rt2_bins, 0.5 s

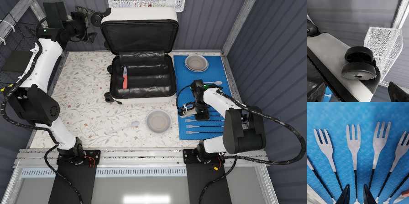R 194 -310 44, 0 -20 -98, 100 -3 1, 21. L 511 212 382, 85 -41 -33, 32 -11 94, 93. Camera -179 -47 827, 52 -1 -86, -1 -100 1

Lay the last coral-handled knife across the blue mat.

0 154 172 171 152 117 75 185 128 128 128 128 128 128 1
